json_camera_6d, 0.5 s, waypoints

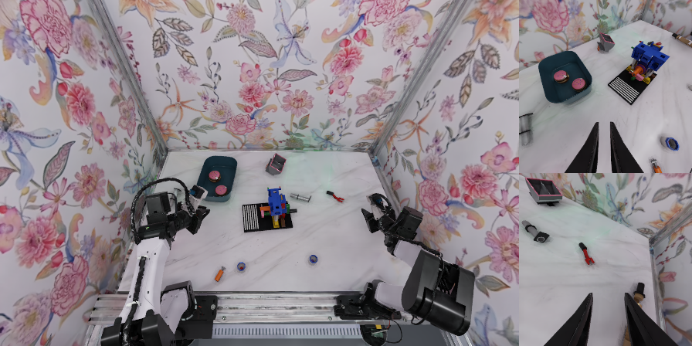R 438 145 891, -14 -38 91, 91 -41 -3, 42. L -193 134 787, 50 -13 86, 79 48 -39, 16. Camera 882, 1 -63 -77
{"right": {"position": [0.438, 0.145, 0.891], "rotation": [-0.388, -0.828, -0.406, 0.911, -0.412, -0.031], "gripper": 0.042}, "left": {"position": [-0.193, 0.134, 0.787], "rotation": [0.364, -0.865, -0.346, 0.785, 0.484, -0.386], "gripper": 0.016}}

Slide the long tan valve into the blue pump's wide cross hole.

{"right": {"position": [0.515, 0.174, 0.915], "rotation": [0.018, -0.983, -0.180, 0.997, 0.031, -0.068], "gripper": 0.042}, "left": {"position": [-0.193, 0.132, 0.785], "rotation": [0.362, -0.861, -0.358, 0.783, 0.489, -0.384], "gripper": 0.015}}
